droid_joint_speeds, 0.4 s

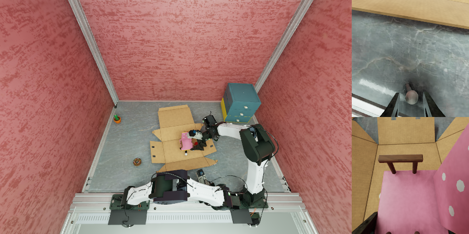R joints 24 115 69 -26 -48 -67, 320 -30 52, -11 76 -64, 99 15 0, 78. L joints -93 130 94 -68 -32 -118, 69 -67 22, 53 18 -83, 35 -94 2, 34. Camera -130 85 869, 64 -2 -77, -1 -100 2

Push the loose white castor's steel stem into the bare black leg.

[0.00, 0.00, 0.00, 0.00, 0.00, 0.00, 0.23, 0.00, 0.00, 0.01, 0.00, 0.00, 0.00, 0.64]
